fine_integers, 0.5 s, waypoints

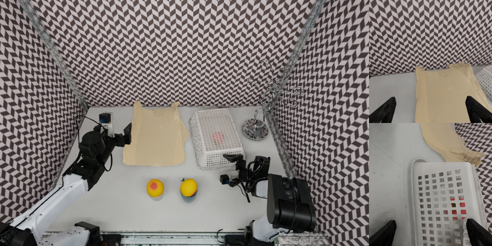R 315 -239 53, 63 65 -43, 56 1 83, 95. L 389 222 271, 98 -15 -16, -15 -99 0, 91. Camera -109 -55 892, 63 1 -78, 0 -100 -1
31541,-23881,5331,13965,20820,15555,9451,38885,22184,27113,23153,-1683,19666,9051

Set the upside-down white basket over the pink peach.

29119,-25450,9949,15788,20336,15044,9443,38887,22183,27124,23150,-1682,19669,9144
